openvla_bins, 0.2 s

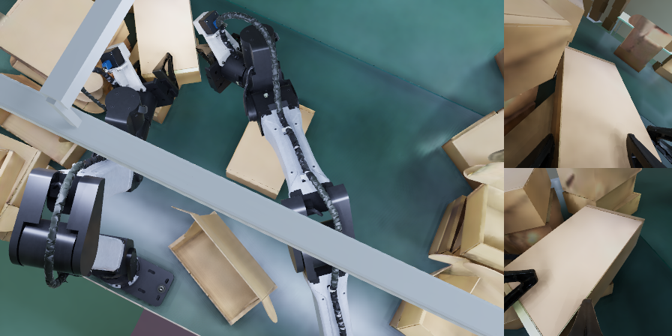R -99 -230 1035, -71 -44 55, 66 -70 29, 0. L -192 -204 1031, 14 -85 51, 89 -12 -44, 69. Camera 1063, 0 -24 -97

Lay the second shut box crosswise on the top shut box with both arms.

125 129 126 127 127 127 0 130 129 128 128 129 130 186
